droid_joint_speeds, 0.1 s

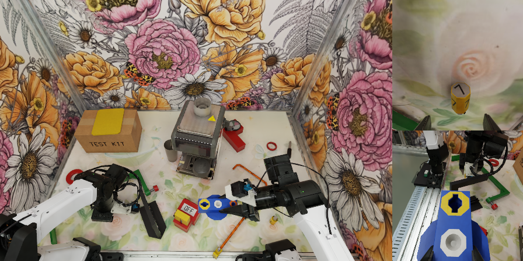R joints 14 49 53 -69 -63 -66, 111 -124 270, -1 91 -41, 100 4 6, 32. L joints -19 72 38 -61 -14 69, 158 291 57, 1 26 -97, -100 -1 -1, 51. Camera -124 -52 883, 64 1 -77, 1 -100 -1

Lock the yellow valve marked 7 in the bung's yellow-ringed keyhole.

[0.00, 0.00, 0.00, 0.00, 0.00, 0.00, 1.00, 0.05, 0.07, -0.11, 0.20, -0.01, 0.05, 0.46]
